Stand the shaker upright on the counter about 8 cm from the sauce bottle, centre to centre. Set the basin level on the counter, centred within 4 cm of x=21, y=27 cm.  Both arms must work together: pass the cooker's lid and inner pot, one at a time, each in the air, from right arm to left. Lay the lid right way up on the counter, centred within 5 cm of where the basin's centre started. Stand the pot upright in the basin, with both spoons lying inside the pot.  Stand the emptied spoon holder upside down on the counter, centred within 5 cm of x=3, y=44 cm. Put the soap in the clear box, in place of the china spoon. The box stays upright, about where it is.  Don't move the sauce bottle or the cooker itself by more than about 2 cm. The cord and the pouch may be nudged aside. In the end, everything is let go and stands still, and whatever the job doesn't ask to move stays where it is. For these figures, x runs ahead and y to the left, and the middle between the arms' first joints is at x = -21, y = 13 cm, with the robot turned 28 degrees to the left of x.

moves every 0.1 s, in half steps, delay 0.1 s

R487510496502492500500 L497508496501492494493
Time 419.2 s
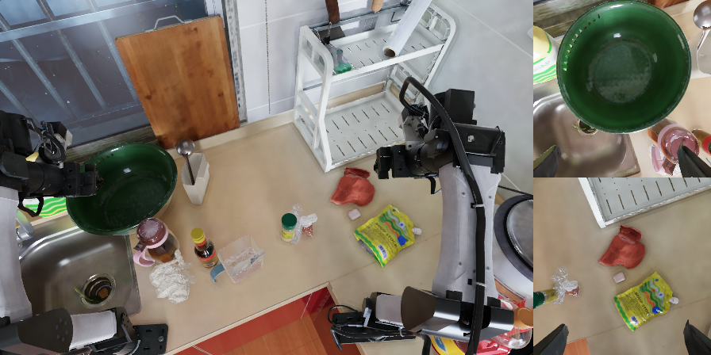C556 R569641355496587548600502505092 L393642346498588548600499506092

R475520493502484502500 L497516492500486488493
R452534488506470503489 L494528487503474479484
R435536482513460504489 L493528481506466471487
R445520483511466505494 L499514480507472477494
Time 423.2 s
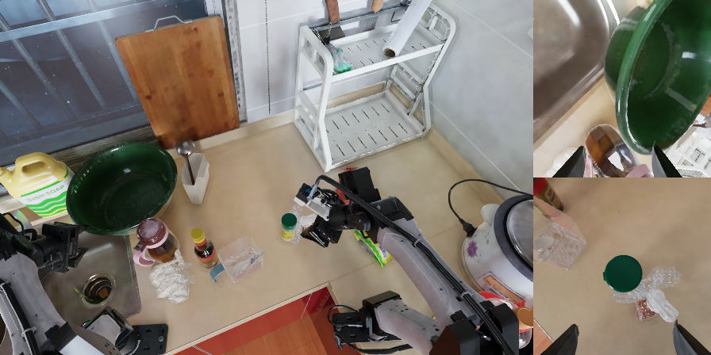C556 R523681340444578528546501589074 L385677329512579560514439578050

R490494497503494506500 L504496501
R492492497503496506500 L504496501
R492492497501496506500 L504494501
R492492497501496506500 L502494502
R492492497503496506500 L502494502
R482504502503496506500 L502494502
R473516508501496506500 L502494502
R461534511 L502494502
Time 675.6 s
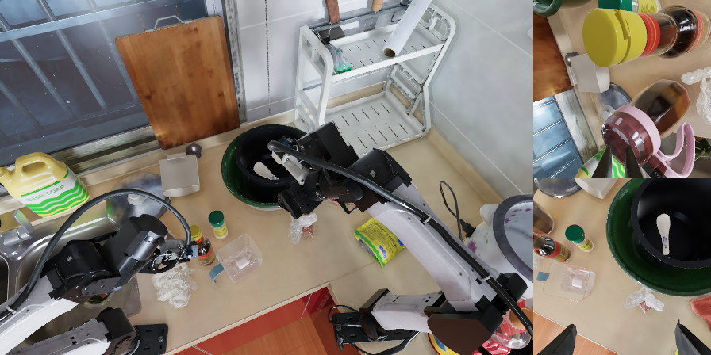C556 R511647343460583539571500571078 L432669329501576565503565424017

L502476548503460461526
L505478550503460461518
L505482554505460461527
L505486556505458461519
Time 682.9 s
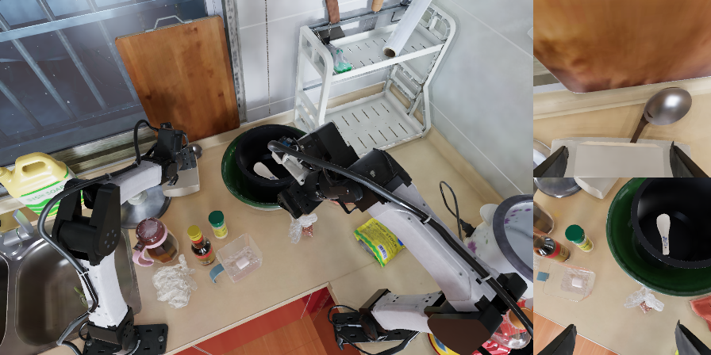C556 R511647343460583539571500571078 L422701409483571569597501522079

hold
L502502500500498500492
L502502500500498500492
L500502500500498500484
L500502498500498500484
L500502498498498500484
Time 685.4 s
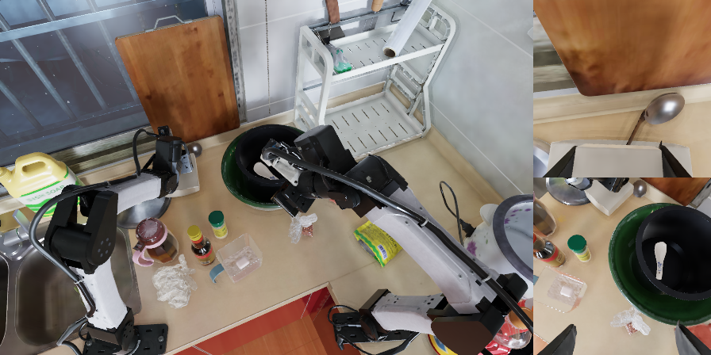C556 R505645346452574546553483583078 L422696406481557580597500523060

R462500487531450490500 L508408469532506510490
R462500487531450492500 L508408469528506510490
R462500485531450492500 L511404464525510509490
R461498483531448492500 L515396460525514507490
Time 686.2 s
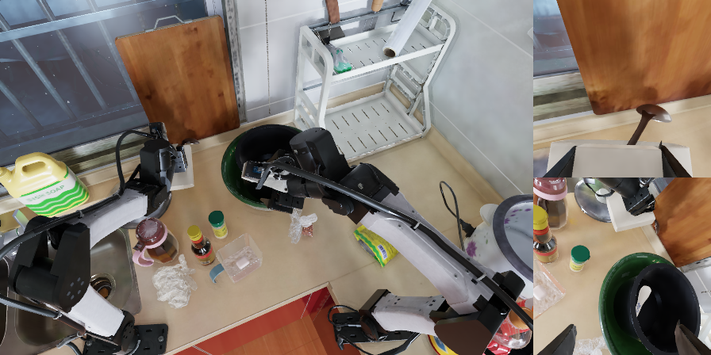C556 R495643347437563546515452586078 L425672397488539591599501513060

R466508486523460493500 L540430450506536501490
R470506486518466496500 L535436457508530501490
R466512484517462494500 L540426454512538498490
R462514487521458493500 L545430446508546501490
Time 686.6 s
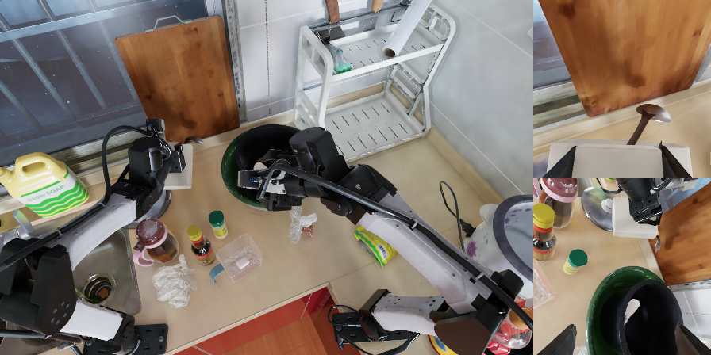C556 R492641347432558544503442581078 L428665392499539592600501501060

R462514489521458493500 L552434437506554501490
R466516488519460491500 L556430434510560499490
R472514488515468494500 L552440439510560499490
R474512489512474496500 L552450439510562499490
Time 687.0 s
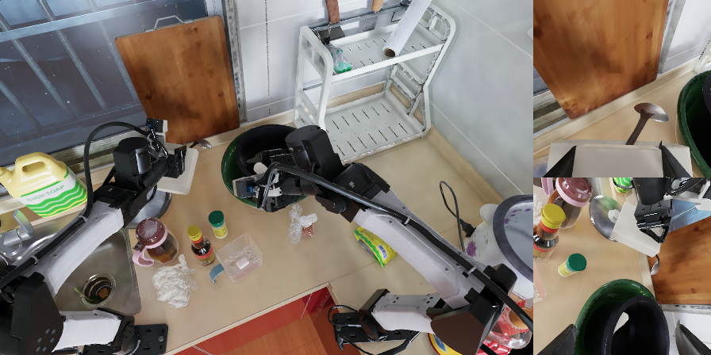C556 R487641347427556538487433574078 L435658384522540589597500476060

R482510488506482497500 L554458438510562499490
R487514490502486498500 L554458436510564499490
R489514491498490498500 L552458437510564499490
R489514491498492498500 L552456437514564498490
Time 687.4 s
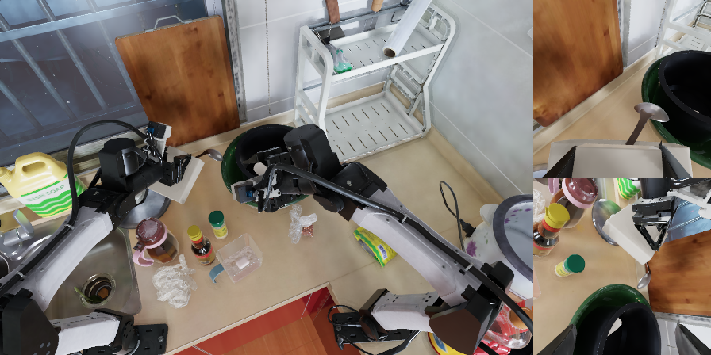C556 R486641347425555537483431570078 L441658377545544578587497451060

R489512491496492499500 L554446438518566496490
R491512491496494501500 L554438438520566495490
R491512491496494501500 L551434441521562493490
R491510491498494500500 L546436448521556493490
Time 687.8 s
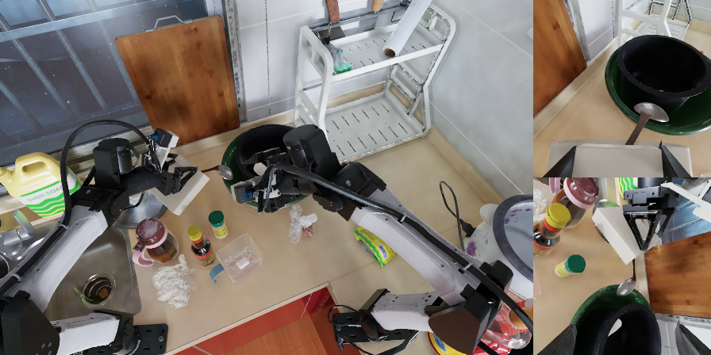C556 R486641347425555536483431570078 L447657370563544564573495432060

R491510491498494500500 L538444455519550493490
R491510491496494501500 L528452468518536496490
R491510491496494501500 L523460473516532496490
R491510491496494501500 L519468475514528496490
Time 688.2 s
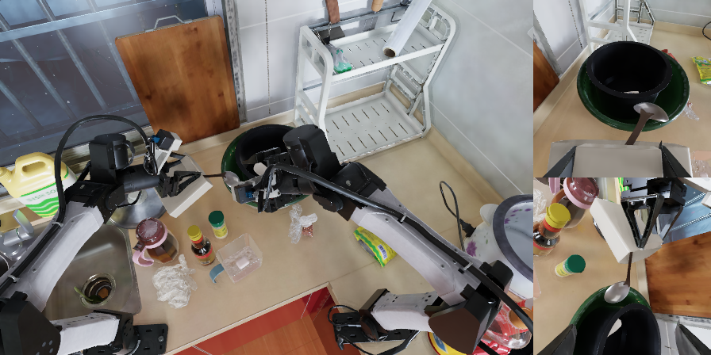C556 R486641347425555536483431570078 L451653365575542551558495419060

R491510491496494501500 L519468475514528496490
R491510491496494501500 L519468475514526496490
R493510493498494498500 L519466477513526494490
R495510495 L517466478513526494490
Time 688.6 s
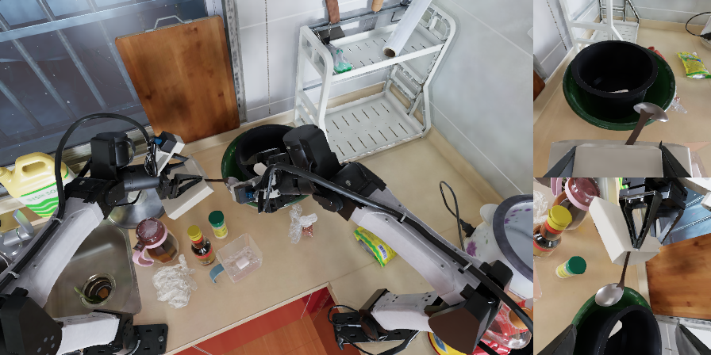C556 R486641346424555535482431570078 L453653362580542544550495413060

R497508496 L514468482513520494490
R498506498 L510468487513516494490
R498506498 L507470489513512494490
R500506498 L507472491511510494490
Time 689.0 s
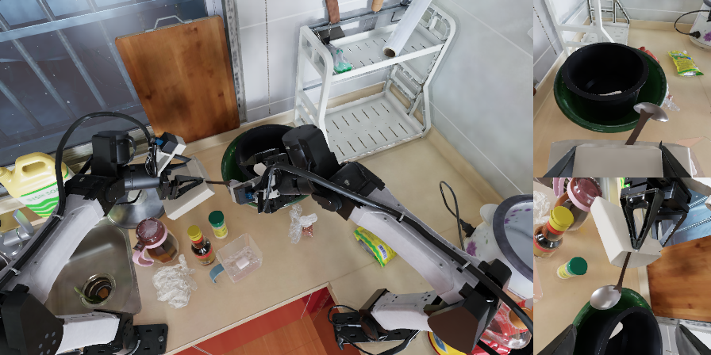C556 R486642346424555534482431570078 L455652361582541539544496411060

R500506498 L505474491511508494490
R500504498 L505474491511508494490
R500506498 L505474491509508495490
R500504498 L505474491509508495490
R500504498 L505474491511508494490
R500504498 L505474491511508494490
R500504498 L505474491509508495490
R500504498 L505474491509508495490
R500504498 L505474491511508494490
L505474491511508494490
L505474491509508495490
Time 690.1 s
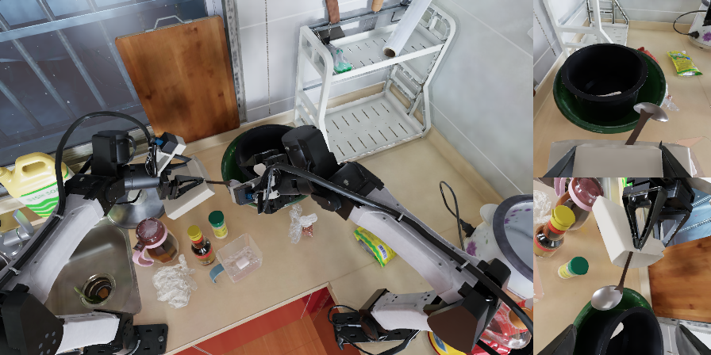C556 R485643346424556534481431570078 L455652361583541539544496410060

L505474491509508495490
L505474491511508494490
R500506502493502505500 L505474491511508494490
R501510504485504510500 L505474491509508495490
R501516510474506516500 L505474491509508495490
R504520516465508523500 L505474491511508494490
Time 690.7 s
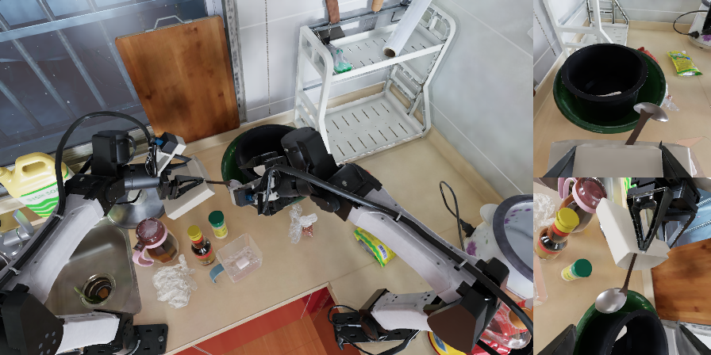C556 R485645346423555531482434573078 L455652361583541539544496410060

R505526520457510526500 L505474491511508494490
R504528516453510526500 L505474491509508495490
R504526512451510527500 L505474491509508495490
R504524512451510527500 L505474491511508494490
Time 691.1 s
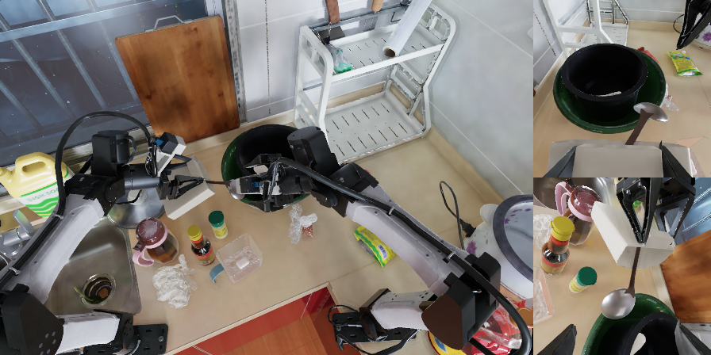C556 R485649349418552525492446584078 L455652361583541539544496410060

R504524512451510529500 L505474491511508494490
R506524513449510529500 L505474491509508495490
R506526511449510527500 L505474491509508495490
R506524513447510527500 L505474491511508494490
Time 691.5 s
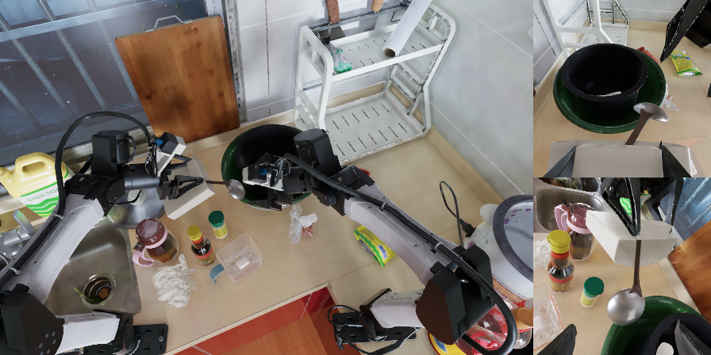C556 R486654351413545519502465594078 L455652361583541539544496410060

R506522511451510525500 L505474491511508494490
R507520509454508522500 L505474491509508495490
R507516507460508519500 L505474491509508495490
R507508507469506512500 L505474491511508494490
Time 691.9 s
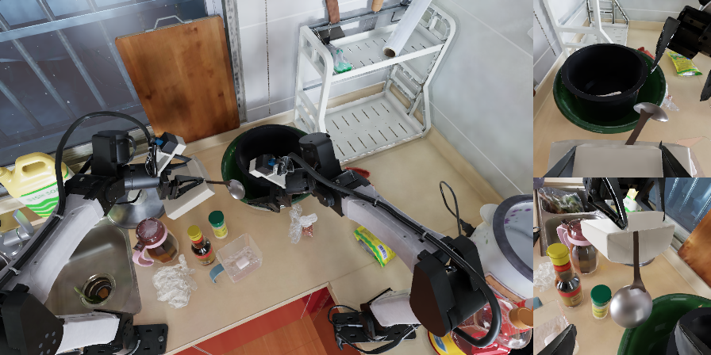C556 R486658353408537514509487599078 L455652361583541539544496410060

R507508507471506512500 L505474491511508494490
R508508511475506511500 L505474491509508495490
R508514513474506514500 L505474491509508495490
R508516513471506512500 L505474491511508494490
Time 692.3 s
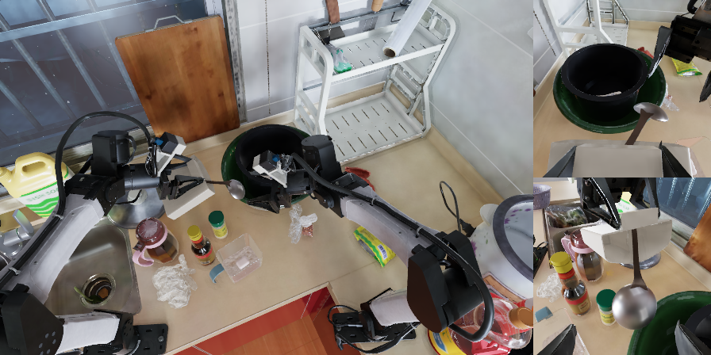C556 R486659354406533512511497599078 L455652361583541539544496410060

R509510509477506507500 L505474491511508494490
R509504507484506504500 L505474491509508495490
R507498509492504503500 L505474491509508495490
R507498509494504503500 L505474491511508494490
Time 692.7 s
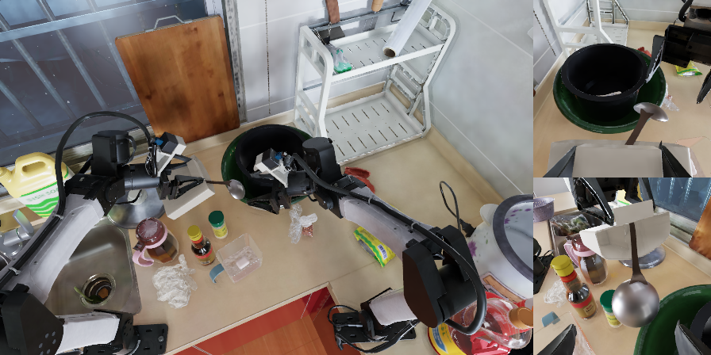C556 R486661354405531510512506599078 L455652361583541539544496410060

R507496509496504503500 L505474491511508494490
R508496511 L505474491509508495490
R508498511 L505474491509508495490
R509498511 L505474491511508494490
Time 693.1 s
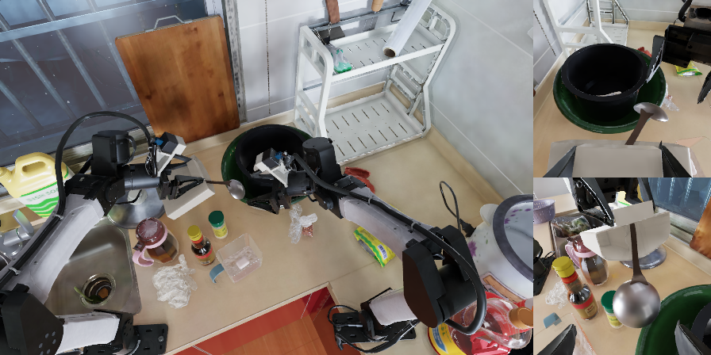C556 R486661354405531509512507599078 L455652361583541539544496410060

R509498511 L505474491511508494490
R508498511 L505474491509508495490
R508498511 L505474491509508495490
R508498511 L505474491511508494490
R508498511 L505474491511508494490
R492504515490504499500 L505474491509508495490
R476510519479504497500 L505474491509508495490
R466510521479504495500 L505474491511508494490
R462496519485504496500 L505474491511508494490
R464488515494506499500 L505474491509508495490
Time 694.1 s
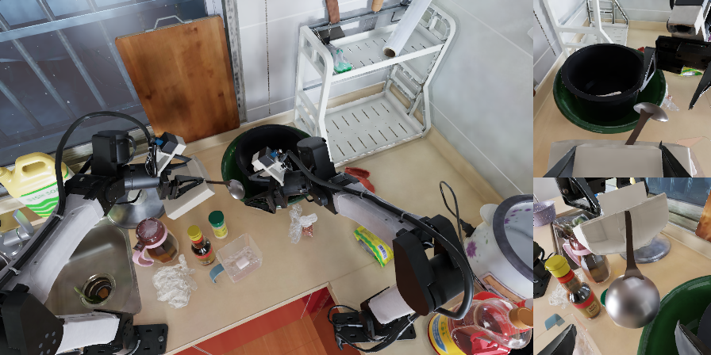C556 R482665355406534506513518598078 L455652361583541539544496410060

R468490516496506499500 L505474491509508495490
R472492518500506500500 L505474491511508494490
R474490520502506500500 L505474491511508494490
R478486517504506499500 L505474491509508495490
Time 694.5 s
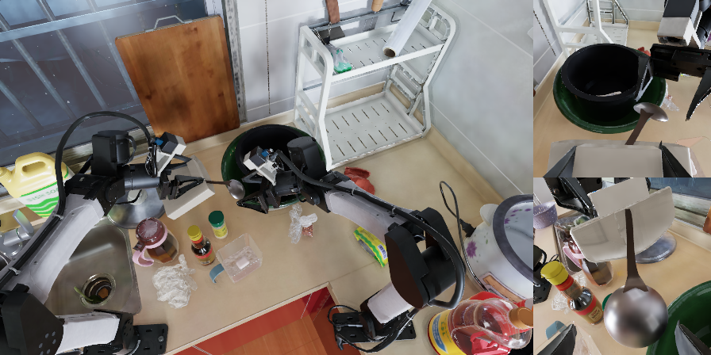C556 R479667356406535505513522597078 L455652361583541539544496410060

R478484517504506501500 L505474491509508495490
R476484517506506501500 L505474491511508494490
R476486517504506501500 L505474491511508494490
R482486516504506501500 L505474491509508495490
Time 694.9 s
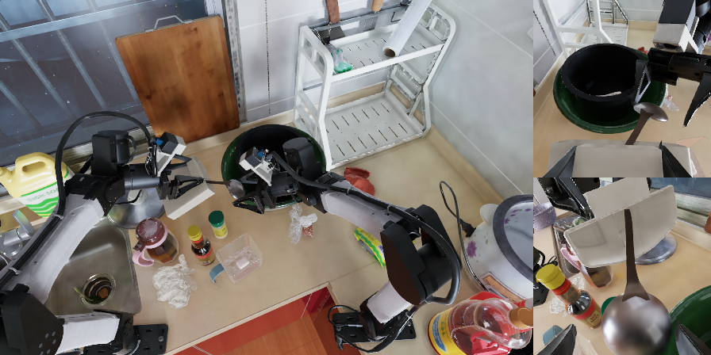C556 R477668356406535505513522597078 L455652361583541539544496410060

R488482518506506501500 L505474491509508495490
R490480515506504501500 L505474491511508494490
R490480515506504501500 L505474491511508494490
R490480515506504501500 L505474491509508495490
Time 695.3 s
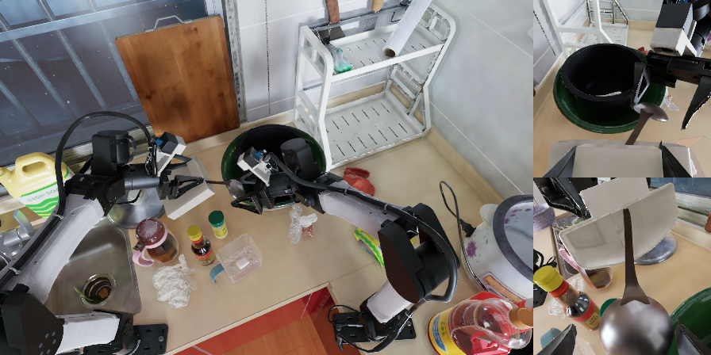C556 R476668356407535505514522597078 L455652361583541539544496410060

R492480515506504501500 L505474491509508495490
R492480513506504501500 L505474491511508494490
R492480513506504501500 L505474491511508494490
R492480513506504501500 L505474491509508495490
R492480513506504501500 L505474491509508495490
R492480513506504501500 L505474491511508494490
R491484511 L505474491511508494490
R495492509 L505474491509508495490
R497498504 L505474491509508495490
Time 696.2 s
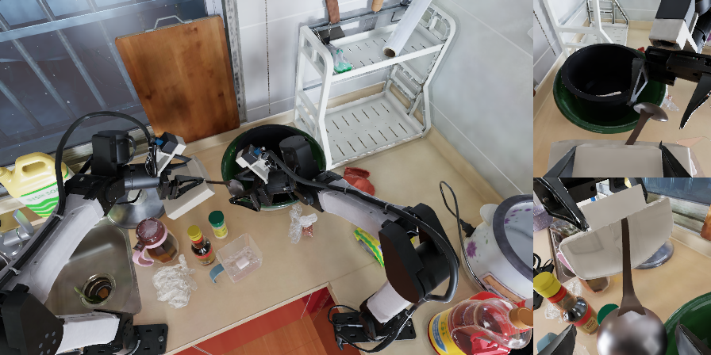C556 R475666357406534507515520597078 L455652361583541539544496410060

R499498504 L505474491511508494490
R499498504 L505474491511508494490
R498498502 L505474491509508495490
L505474491509508495490
L505474491511508494490
L505474491511508494490
L505474491509508495490
L505474491509508495490
R496504503500498502500 L505474491511508494490
R496510501499498504500 L505474491511508494490
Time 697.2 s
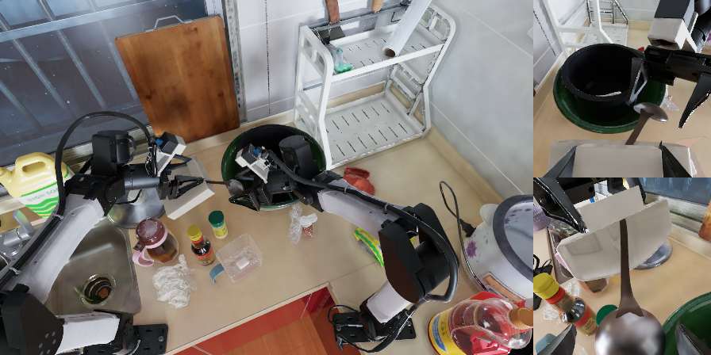C556 R475666358406534508515519597078 L455652361583541539544496410060

R496512499499496504500 L505474491509508495490
R497518492497494504500 L505474491509508495490
R498526488494492503500 L505474491511508494490
R500530484492492503500 L505474491511508494490
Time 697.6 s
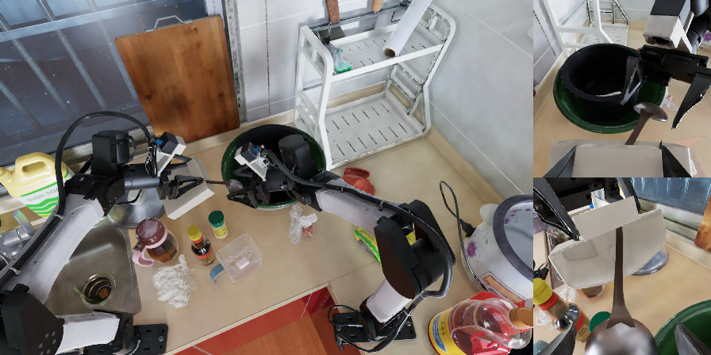C556 R473665360405531509514516598078 L455652361583541539544496410060

R504530481490492501500 L505474491509508495490
R506528481490494499500 L505474491509508495490
R506524481490494499500 L505474491511508494490
R506522483492494499500 L505474491511508494490
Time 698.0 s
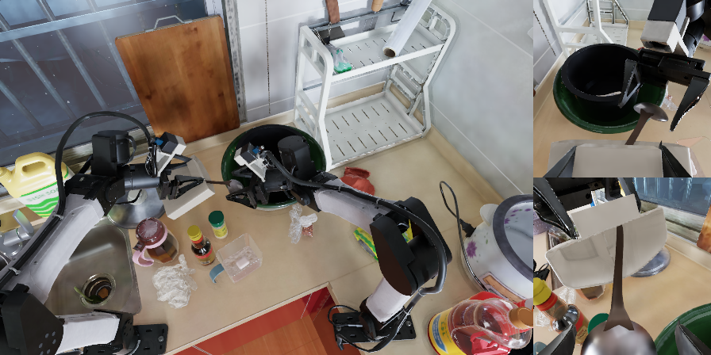C556 R473666360405529508513517598078 L455652361583541539544496410060

R508524483492494497500 L505474491509508495490
R508524483492496497500 L505474491509508495490
R508522483492496497500 L505474491511508494490
R508524483492496497500 L505474491511508494490
R508522483492496497500 L505474491509508495490
R508524483492496497500 L505474491509508495490
R508524483492496497500 L505474491511508494490
R508522483492496497500 L505474491511508494490
R508522483492496497500 L505474491509508495490
R508522483492496497500 L505474491509508495490
R508522483492496497500 L505474491511508494490
R508522483492496497500 L505474491511508494490
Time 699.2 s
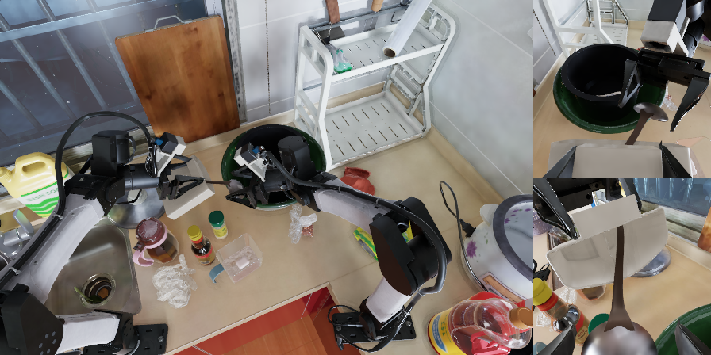C556 R473667360405530507513518598078 L455652361583541539544496410060

R506518485494496499500 L505474491509508495490
R505510491 L505474491509508495490
R503502496 L505474491511508494490
L505474491511508494490
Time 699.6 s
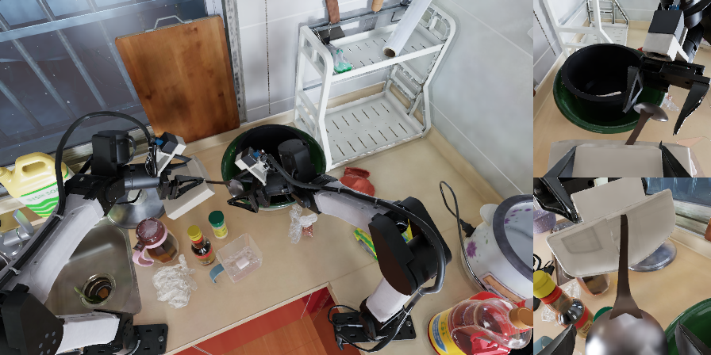C556 R473669358405531505512520597078 L455652361583541539544496410060

L505474491509508495490
L505474491509508495490
R502500500500500500494 L505474491511508494490
R502500500500500500494 L505474491511508494490
R502500500500500500488 L505474491509508495490
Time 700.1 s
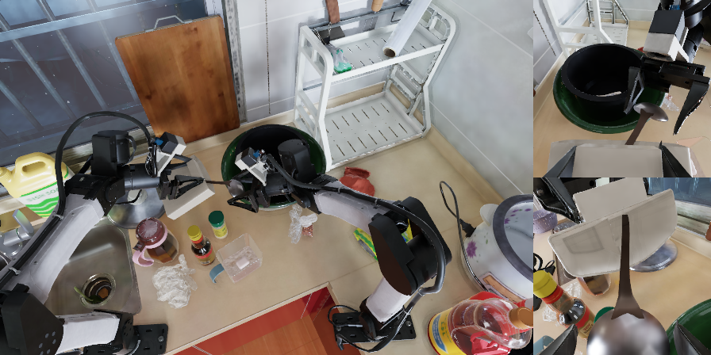C556 R473669358405531505511520597073 L455652361583541539544496410060

R502500500500500500488 L505474491509508495490
R502500500500500500488 L505474491511508494490
R500500500500500500488 L505474491511508494490
R500500500500500500488 L505474491509508495490
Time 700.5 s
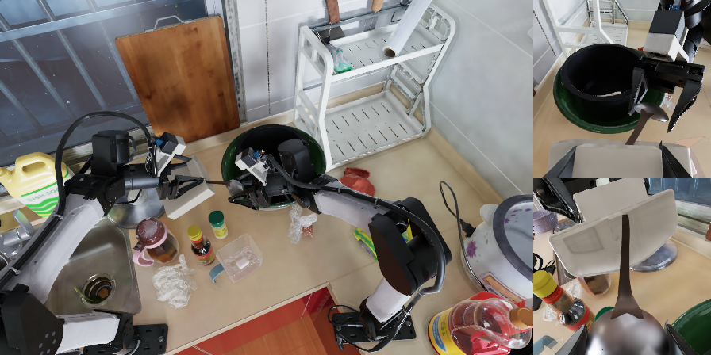C556 R473669358405531505511520597057 L455652361583541539544496410060

R500500500500500500488 L505474491509508495490
R500500500500500500494 L505474491511508494490
R500500500500500500494 L505474491511508494490
R500500500500500500494 L505474491509508495490
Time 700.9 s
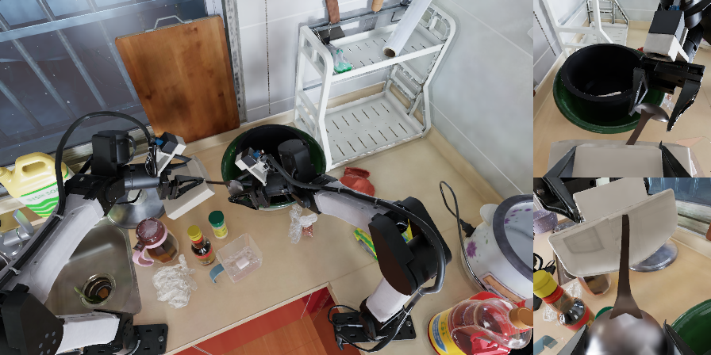C556 R473669358405531505511520597057 L455652361583541539544496410060

R500500500500500500504 L505474491509508495490
L505474491509508495490
L505474491511508494490
L505474491511508494490
L505474491509508495490
L505474491509508495490
L505474491511508494490
L505474491511508494490
L505474491509508495490
L505474491509508495490
L505474491511508494490
L505474491511508494490
R518496498 L505474491509508495490
R534492496 L505474491509508495490
R547488492 L505474491511508494490
R554482495 L505470491511508494490
R554478495506500503500 L505470491511508494490
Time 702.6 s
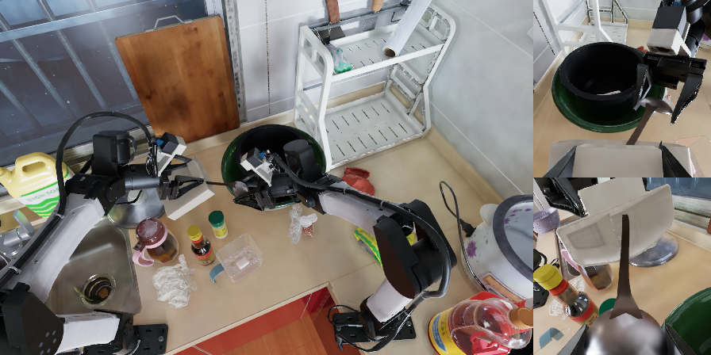C556 R479670357405532504512524596057 L455653361583541538544495410060

R554476495508498503500 L503470492513508494490
R556470493510498503500 L503470492513506494490
R558466492511498505500 L503470492514506496490
R565462491513496504500 L503472492512506496490
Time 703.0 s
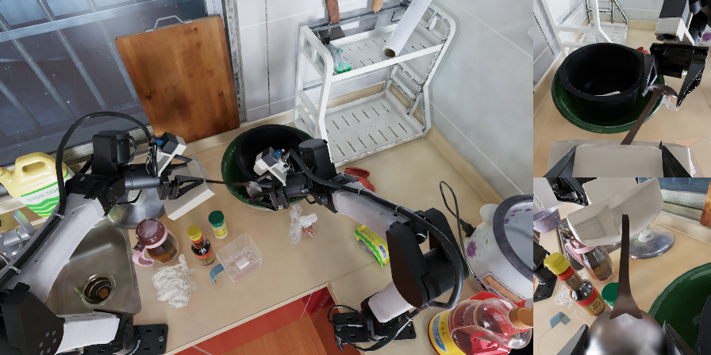C556 R488668356406533504513526596057 L455652361583541538543496410060

R571462489513496504500 L503472492512506496490
R572454495517496504500 L503472492512506496490
R569446501521498503500 L503472492512506496490
R557434533523504493500 L503472492512506496490
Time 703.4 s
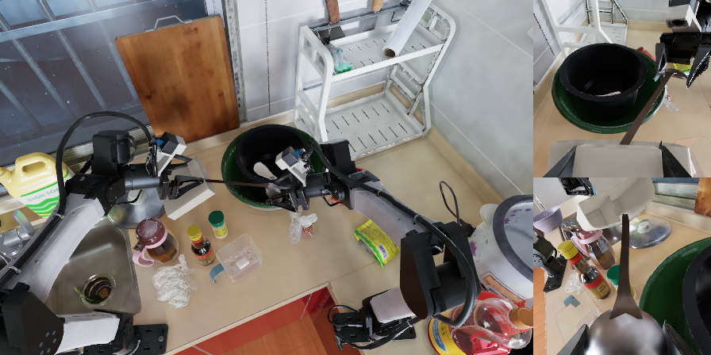C556 R499668354406535504515531594057 L455653361583541538543496410060

R546426560528512484500 L503472492512506496490
R530434561532512484500 L503472492511506494490
R527458571523518475500 L503476492510504497490
R526472577514526468500 L501482494508504497490
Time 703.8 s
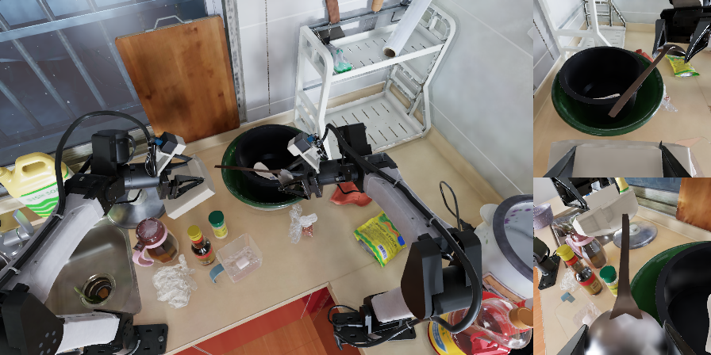C556 R505659359409540510521524595057 L455651361584539538542497409060

R528470587511532462500 L500484498502494498490
R529472583509536461500 L500482502498486500490
R526480573505538459500 L499478508492472501490
R523488566501542460500 L500478512486460502490
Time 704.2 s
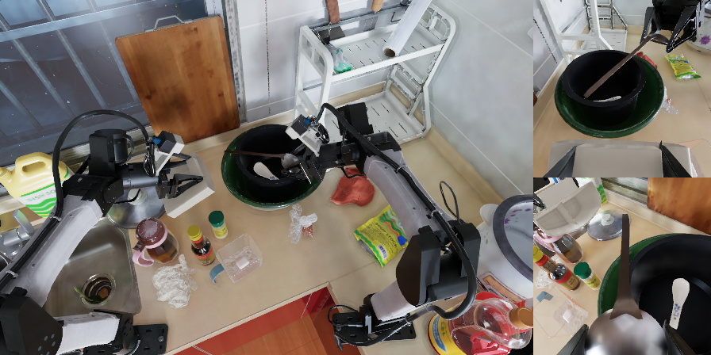C556 R509655369419555522537518591057 L455650361583539540544498410060

R517492554497542460500 L502478516482454500490
R516494548495544462500 L498478518482448500490
R515498540493544463500 L495480523480446501490
R515502534493546463500 L491484521480444501490
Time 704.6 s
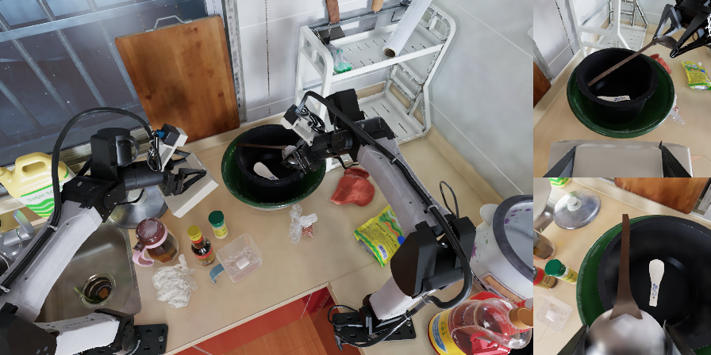C556 R510655375436570531555513583057 L456646362574543552560492420060

R512504527491546465500 L489486522480442503490
R511504523492548467500 L486486520480440503490
R511502521494544471500 L486484520482440500490
R511500519497540474500 L485486522484438500490
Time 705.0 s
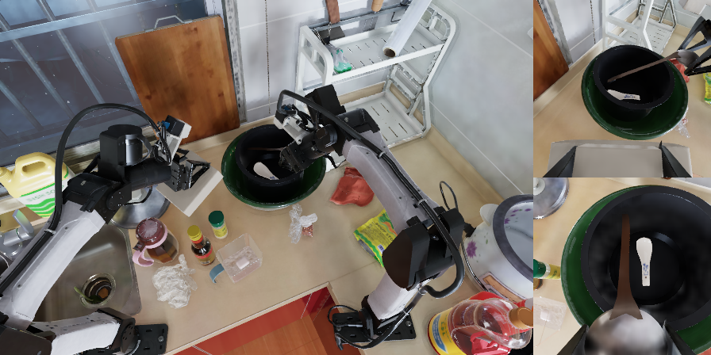C556 R510659375458585533572508569057 L457643364558551564579486440060

R511496519502532482500 L485496524482438500490
R510492517504526485500 L485502526480438503490
R508488515505518491500 L483504526480438503490
R506486515507512493500 L483502524484438502490
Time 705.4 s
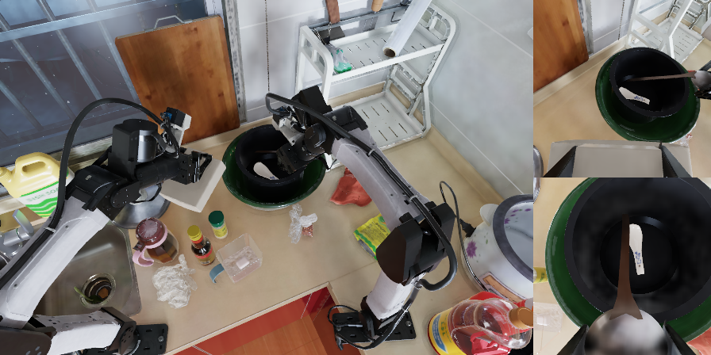C556 R511660375469589534580505560057 L457641365540559570591483462060

R504484516507508495500 L485498522486438500490
R502484514508504497500 L484498520486438500490
R500484514508504497500 L484498520488438502490
R500484514508504497500 L486498518490438501490
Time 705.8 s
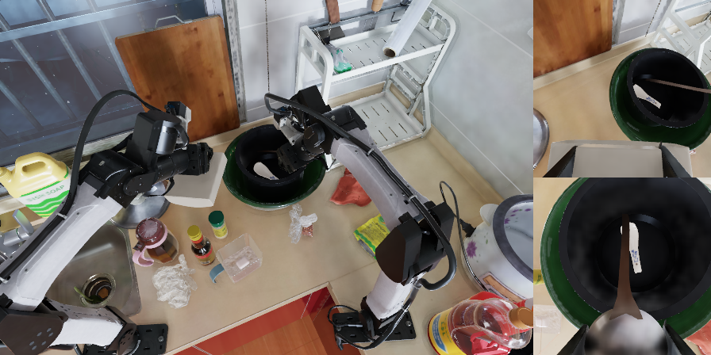C556 R511660375470589535581505558057 L457640367521567571598482488060

R500484514508504497500 L488498516490438501490
R500484514508502497500 L488498516492438501490
R500484514508502497500 L490498515498454500490
R500484514508502497500 L492500513504468499490
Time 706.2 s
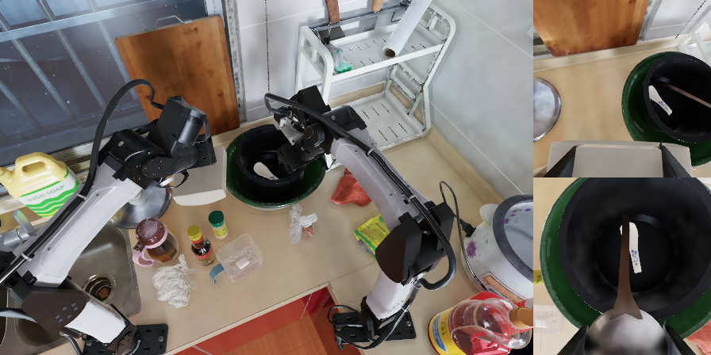C556 R511661375470589535581505558057 L457640368503573569598483514060

R500484514508502497500 L491500507504480501490
R500484514508502497500 L493502505504486503490
R499486510508502497500 L497506504503490506490
R501492506 L496510503501492506490
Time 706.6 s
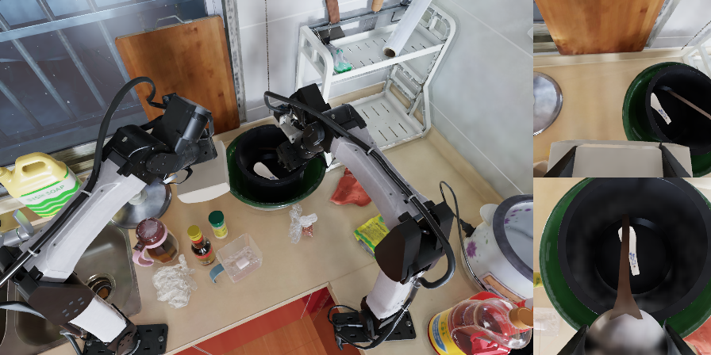C556 R511659376471588537582503558057 L456638369500571570596481519060

R501496504 L498510502501494506490
R500496502 L498510502501494506490
R500496502 L498510502501494506490
R500496502 L498510502501494506490
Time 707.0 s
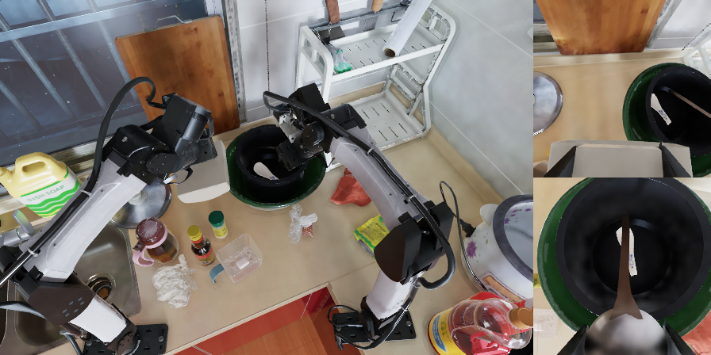C556 R511659376472588538582502557057 L456638369500571570596481519060

R500496502 L498512502501494506490
L498510502501494506490
R500496502 L498512502501494506490
L498512502501494506490
L498512502499496506490
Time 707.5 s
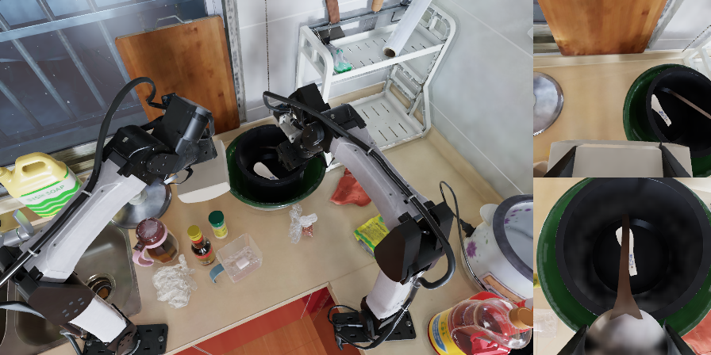C556 R511659376472588538582501557057 L455638369499571571596481520060

L498512502499496506490
L500512502499496506490
L498510502499496504490
L498510502
